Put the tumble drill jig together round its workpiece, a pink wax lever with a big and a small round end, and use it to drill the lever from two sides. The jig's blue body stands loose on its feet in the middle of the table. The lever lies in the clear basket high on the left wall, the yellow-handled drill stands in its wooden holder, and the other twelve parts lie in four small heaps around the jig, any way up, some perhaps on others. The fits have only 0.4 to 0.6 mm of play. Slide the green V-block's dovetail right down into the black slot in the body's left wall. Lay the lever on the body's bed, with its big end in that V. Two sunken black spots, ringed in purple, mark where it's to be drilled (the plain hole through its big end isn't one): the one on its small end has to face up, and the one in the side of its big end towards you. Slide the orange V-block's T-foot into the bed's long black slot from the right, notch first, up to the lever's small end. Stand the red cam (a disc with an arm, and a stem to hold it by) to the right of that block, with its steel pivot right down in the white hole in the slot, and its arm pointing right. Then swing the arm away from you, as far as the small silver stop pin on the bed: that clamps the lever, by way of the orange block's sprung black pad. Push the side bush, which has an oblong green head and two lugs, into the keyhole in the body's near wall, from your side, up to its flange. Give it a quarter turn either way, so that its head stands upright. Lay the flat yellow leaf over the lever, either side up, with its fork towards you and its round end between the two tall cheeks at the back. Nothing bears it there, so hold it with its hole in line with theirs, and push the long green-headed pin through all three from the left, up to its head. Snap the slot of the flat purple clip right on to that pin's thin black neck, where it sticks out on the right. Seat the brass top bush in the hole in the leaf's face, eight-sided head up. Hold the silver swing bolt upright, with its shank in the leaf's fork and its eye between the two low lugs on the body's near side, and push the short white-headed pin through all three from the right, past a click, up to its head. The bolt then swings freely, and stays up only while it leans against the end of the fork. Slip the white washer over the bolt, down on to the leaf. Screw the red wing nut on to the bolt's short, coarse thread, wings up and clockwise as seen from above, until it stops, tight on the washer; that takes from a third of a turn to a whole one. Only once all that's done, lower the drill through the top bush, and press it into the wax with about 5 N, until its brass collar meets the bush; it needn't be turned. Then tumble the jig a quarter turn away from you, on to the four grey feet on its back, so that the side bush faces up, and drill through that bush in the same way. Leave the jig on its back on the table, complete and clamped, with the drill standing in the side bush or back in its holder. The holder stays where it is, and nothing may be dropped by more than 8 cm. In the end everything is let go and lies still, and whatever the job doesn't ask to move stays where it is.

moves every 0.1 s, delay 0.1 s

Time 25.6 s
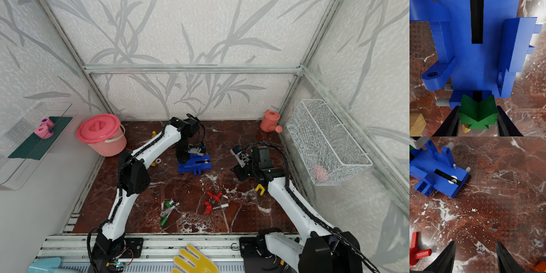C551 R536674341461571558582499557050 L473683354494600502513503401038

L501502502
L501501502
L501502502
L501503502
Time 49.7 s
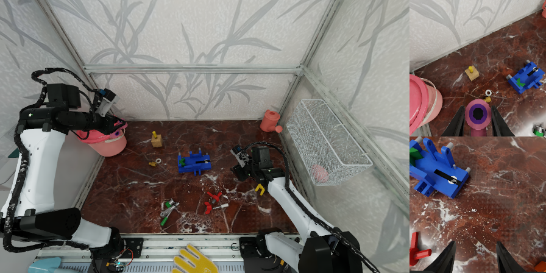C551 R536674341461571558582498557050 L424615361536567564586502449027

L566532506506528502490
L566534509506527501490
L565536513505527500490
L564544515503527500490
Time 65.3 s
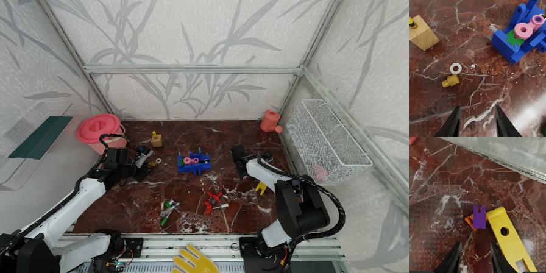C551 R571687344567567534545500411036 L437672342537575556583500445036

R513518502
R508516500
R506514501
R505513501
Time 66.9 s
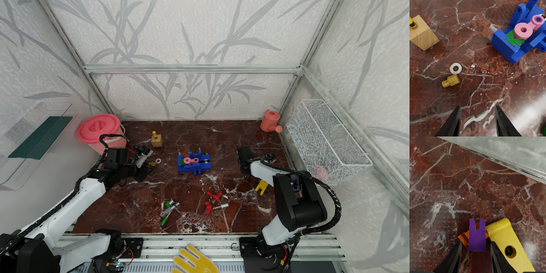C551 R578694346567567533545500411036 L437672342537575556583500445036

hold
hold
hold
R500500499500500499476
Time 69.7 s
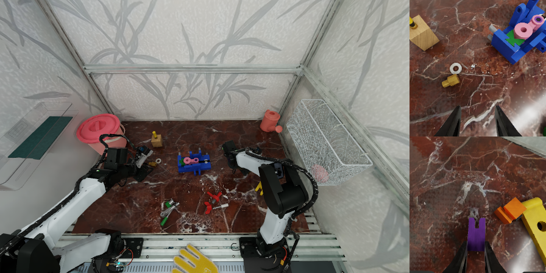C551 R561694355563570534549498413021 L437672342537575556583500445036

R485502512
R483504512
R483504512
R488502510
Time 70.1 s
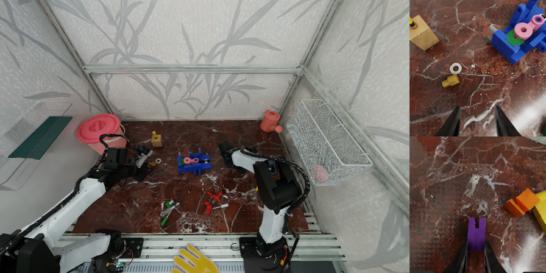C551 R557697357563570534549498413020 L437672342537575556583500445036

R489500510
R489500509
R488501510
R488502509
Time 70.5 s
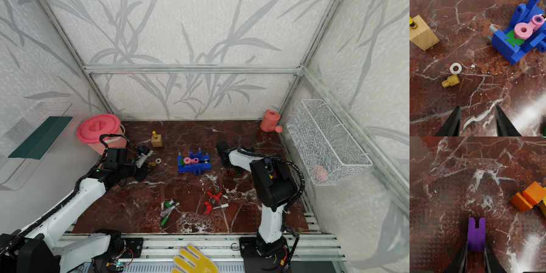C551 R555698357562570534549499413020 L437672342537575556583500445036

R490501509
R492499508
R494498508
R496497507
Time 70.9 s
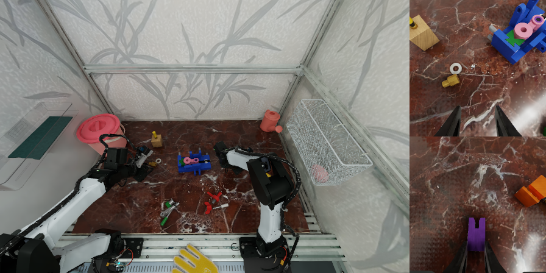C551 R553699358562571534548499413020 L437672342537575556583500445036

R496497507
R496498507
R496497507
R497498506
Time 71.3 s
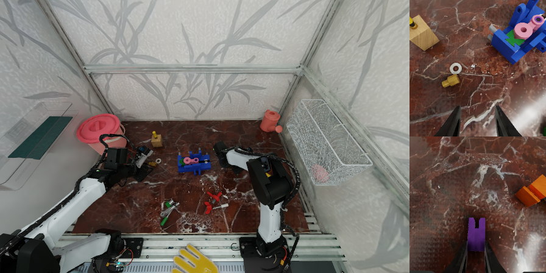C551 R553699359562571534548499412020 L437672342537575556583500445036

R498498504
R500499502
hold
hold
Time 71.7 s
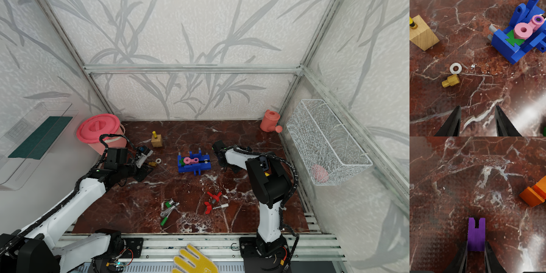C551 R552698360563570535548500412020 L437672342537575556583500445036

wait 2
R500503500
R500506500
R500509500499500501490
R500509500
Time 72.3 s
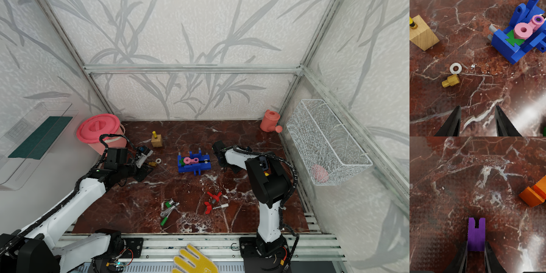C551 R552699360563569534548499412020 L437672342537575556583500445036

R500510500
R499510501
R500511500
R500509499
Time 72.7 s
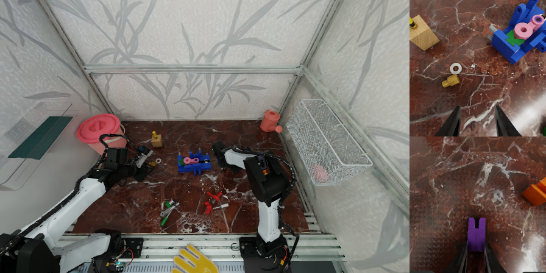C551 R552701360563569534548499412020 L437672342537575556583500445036

R500507498
R501505498
R501505497
R501505497
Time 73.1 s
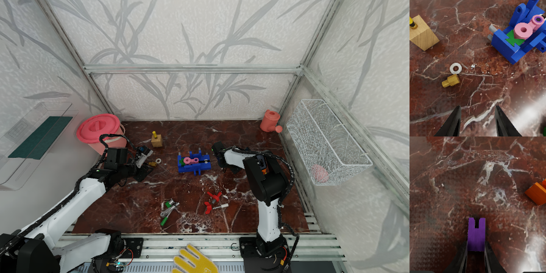C551 R552701361563569534548500412020 L437672342537575556583500445036

R501505496
R501504497
R501503498
hold
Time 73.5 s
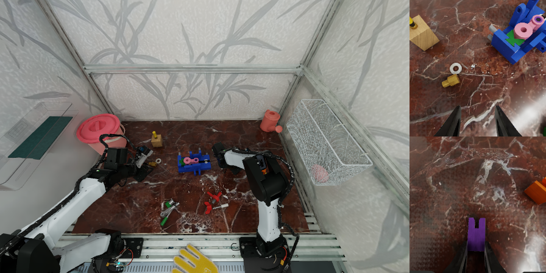C551 R552702360563569534548500412020 L437672342537575556583500445036

hold
R500502499
R500502498
R499502498
R499502498
R500500500500500500490
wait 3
R500500500500500500514
R500500500500500500514
R500500499500500500510
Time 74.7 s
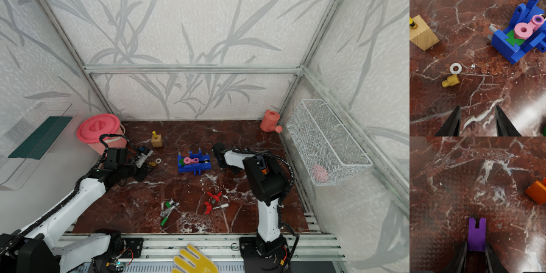C551 R552702360563569535548501412028 L437672342537575556583500445036

hold
R500501498
R501500498
R500500498
R501500498
R493490493
R485480488498501501500
R502473488496509510500
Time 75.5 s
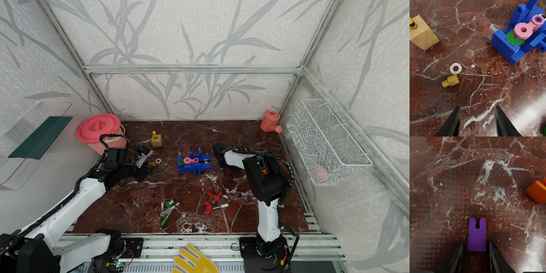C551 R552702359564569534548499412033 L437672342537575556583500445036

R521465493495517521500
R538459497497525529500
R547457497499529533500
R540465491500527535500
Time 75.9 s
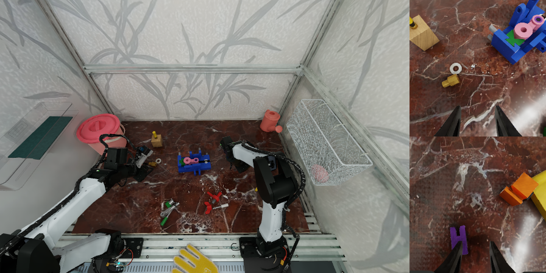C551 R560696355554582517531500405033 L437672342537575556583500445036

R531473487501525536500
R525480488504524536500
R522483492507523536500
R518484497510521533500
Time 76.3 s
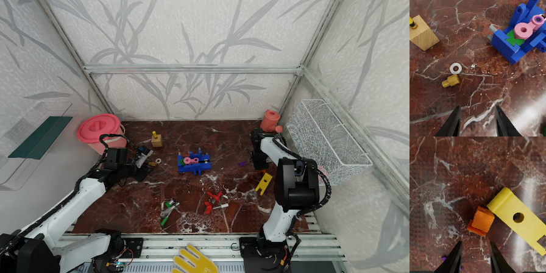C551 R575692349526596502499503400033 L437672342537575556583500445036

R515486500512519529500
R509487502512515523500
R506488503512512519500
R504486507512509514500
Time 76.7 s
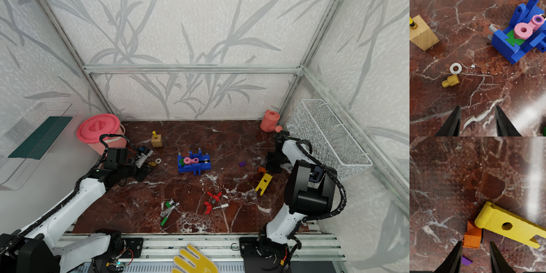C551 R582691345499600505474504404033 L437672342537575556583500445036

R505485509512507511500
R504485511510505506500
R503486511509503503500
R501486511508501500500
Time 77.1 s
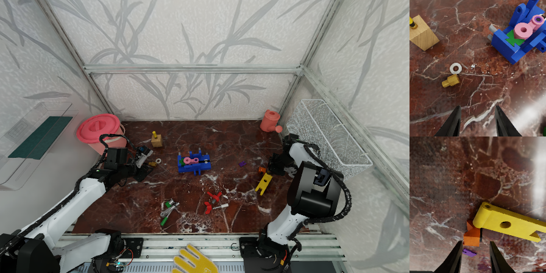C551 R583691345488599510466505406033 L437672342537575556583500445036

R502486510507500499500
R502486510507500499500
R503486510506500498500
R503488509506500498500
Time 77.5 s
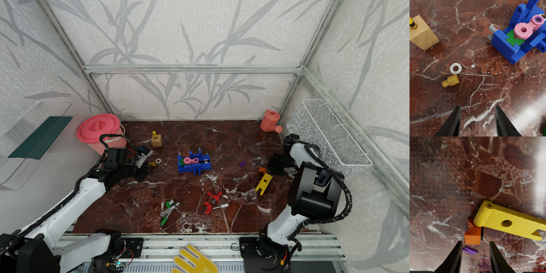C551 R583690345487598512465507406033 L437672342537575556583500445036

R503491508504500498500
R503494506503501499500
R502496505
R502497504
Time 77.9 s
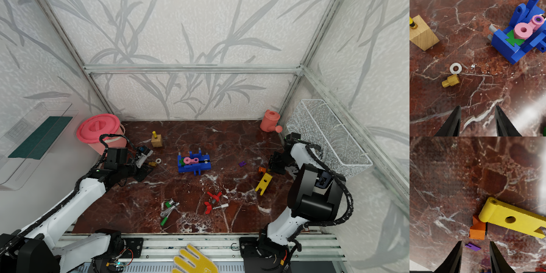C551 R583688346488598515465510407033 L437672342537575556583500445036

R501498503
hold
hold
hold
